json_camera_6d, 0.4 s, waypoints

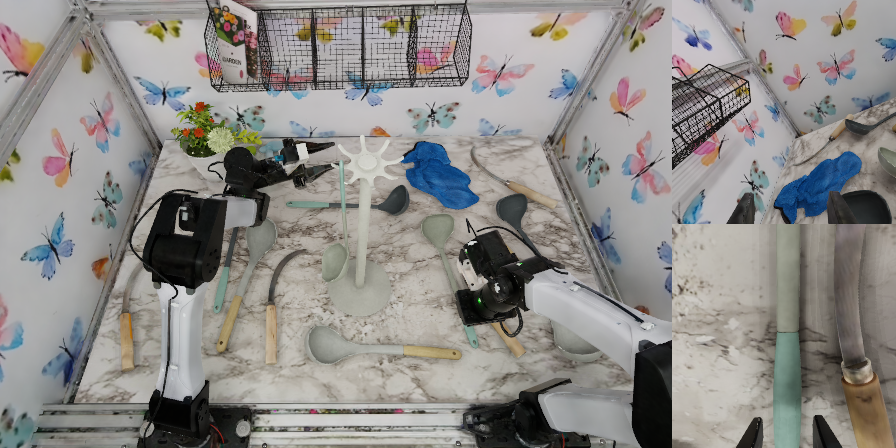R 279 185 831, -4 42 91, 99 -13 10, 29. L -9 -146 833, 96 -26 -5, 26 97 -2, 38. Camera 835, -2 -56 -83
{"right": {"position": [0.279, 0.185, 0.831], "rotation": [-0.156, -0.899, 0.410, 0.987, -0.125, 0.102], "gripper": 0.029}, "left": {"position": [-0.009, -0.146, 0.833], "rotation": [-0.053, -0.010, -0.999, 0.261, 0.965, -0.023], "gripper": 0.038}}

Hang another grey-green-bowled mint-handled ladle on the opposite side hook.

{"right": {"position": [0.279, 0.197, 0.855], "rotation": [-0.151, -0.825, 0.544, 0.989, -0.125, 0.084], "gripper": 0.030}, "left": {"position": [-0.010, -0.145, 0.836], "rotation": [-0.051, -0.013, -0.999, 0.264, 0.964, -0.026], "gripper": 0.038}}
